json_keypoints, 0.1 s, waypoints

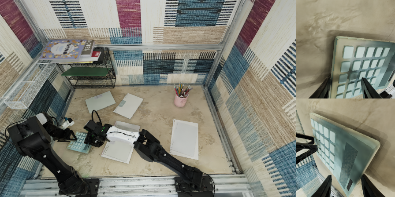R 232 304 38, 0 65 -76, -5 -76 -64, 50. L 263 424 29, -2 -43 -90, -6 -90 43, 51. Camera -116 -61 905, 63 -1 -78, -2 -100 0
{"right": {"points": [232.0, 226.3, 129.9, 234.0, 330.6, 60.9, 230.8, 276.9, 15.5]}, "left": {"points": [265.7, 476.4, 137.4, 260.6, 392.5, 44.7, 265.0, 456.1, 14.0]}}

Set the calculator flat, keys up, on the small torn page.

{"right": {"points": [237.2, 229.6, 172.8, 242.2, 339.3, 113.2, 240.4, 290.3, 63.7]}, "left": {"points": [261.8, 464.6, 162.0, 255.2, 372.1, 78.2, 258.1, 431.7, 41.5]}}
